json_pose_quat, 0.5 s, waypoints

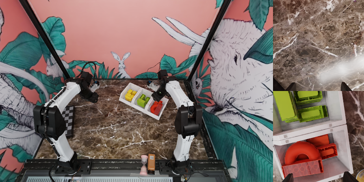R 421 -217 161, 27 12 -96, 72 -68 11, 59. L 398 245 151, 22 -4 -98, -38 -92 -5, 54. Camera -118 -61 887, 63 -1 -77, 0 -100 1
{"right": {"position": [0.421, -0.217, 0.161], "rotation": [0.003, -0.905, -0.399, -0.150], "gripper": 0.059}, "left": {"position": [0.398, 0.245, 0.151], "rotation": [0.003, -0.974, 0.196, -0.111], "gripper": 0.054}}

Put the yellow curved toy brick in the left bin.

{"right": {"position": [0.388, -0.282, 0.171], "rotation": [-0.044, -0.913, -0.384, -0.128]}, "left": {"rotation": [0.005, -0.974, 0.196, -0.110]}}
